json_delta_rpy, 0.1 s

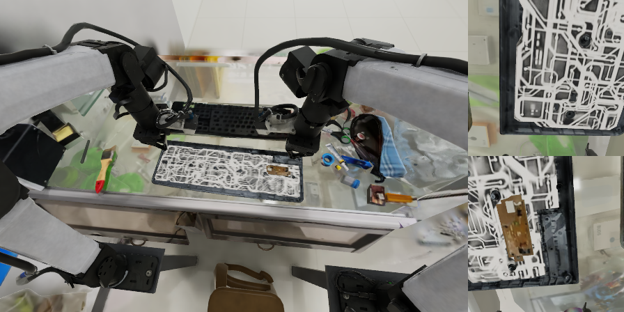R 314 -110 108, 2 7 -100, 98 -18 1, 44. L 325 241 95, -3 -5 -100, -100 -8 3, 43. Camera 54 0 550, 45 9 -89, 9 -99 -5

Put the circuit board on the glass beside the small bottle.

{"right": {"position": {"x": -1.2, "y": 0.5, "z": -0.9}, "rotation": {"roll": -0.2, "pitch": 0.3, "yaw": 0.6}}, "left": {"position": {"x": -1.8, "y": -0.1, "z": -0.2}, "rotation": {"roll": 0.1, "pitch": 0.3, "yaw": -0.5}, "grip": 0.48}}
